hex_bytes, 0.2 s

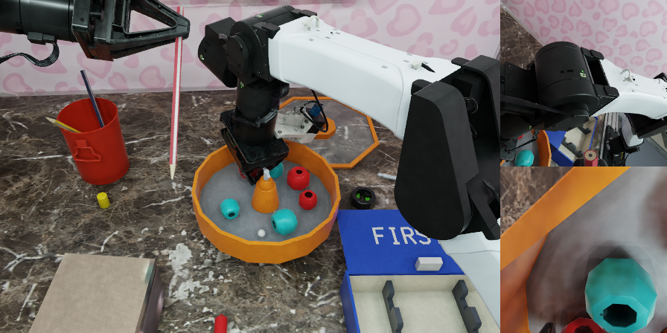R 0 474 481, -8 99 14, 42 16 -89, 37. L -77 204 411, 97 22 10, 23 -69 -69, 6. Camera 543, 0 70 71, 100 0 0

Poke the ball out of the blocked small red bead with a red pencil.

7FF7FB8018008008009DB800800800800800800FFF
